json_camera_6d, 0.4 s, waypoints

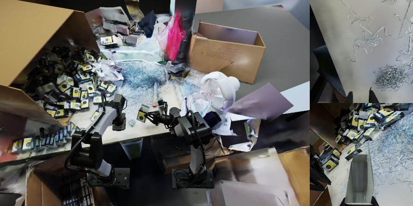R -48 72 986, -94 -22 26, 32 -28 91, 22. L -192 144 956, 3 50 86, -3 -86 50, 16. Camera 978, 1 -51 -86
{"right": {"position": [-0.048, 0.072, 0.986], "rotation": [0.124, -0.934, -0.334, 0.318, -0.281, 0.905], "gripper": 0.022}, "left": {"position": [-0.192, 0.144, 0.956], "rotation": [-0.999, 0.037, 0.014, -0.025, -0.864, 0.504], "gripper": 0.016}}

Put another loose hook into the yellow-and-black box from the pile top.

{"right": {"position": [-0.048, 0.072, 0.986], "rotation": [0.124, -0.935, -0.333, 0.318, -0.281, 0.906], "gripper": 0.019}, "left": {"position": [-0.205, 0.156, 0.970], "rotation": [-0.989, 0.122, -0.079, -0.145, -0.842, 0.519], "gripper": 0.016}}
